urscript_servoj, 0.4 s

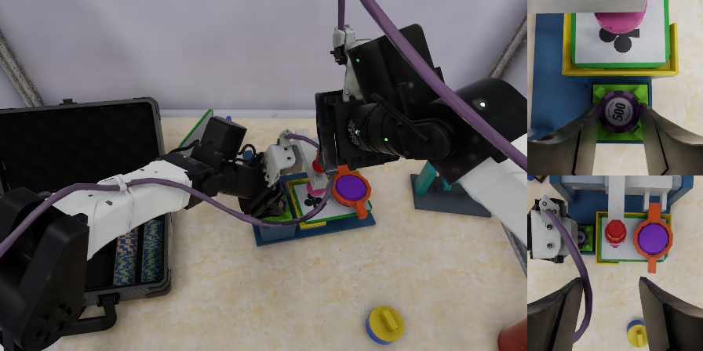R joints 32 92 103 -56 14 13, 370 -122 305, 70 17 -70, 22 -98 -2, 51. L joints -31 119 88 -13 36 32, 411 -38 102, 18 -80 -57, -98 -21 -1, 38. Camera 8 5 719, 61 -2 -79, -1 -100 2
servoj([0.5526, 1.6070, 1.8037, -0.9727, 0.2424, 0.2302]) # right
rq_move(104) # right
servoj([-0.5401, 2.0823, 1.5382, -0.2322, 0.6260, 0.5549]) # left
rq_move(144) # left

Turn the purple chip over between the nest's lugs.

rq_move(105) # right
servoj([-0.5407, 2.0764, 1.5266, -0.2233, 0.6372, 0.5493]) # left
rq_move(255) # left
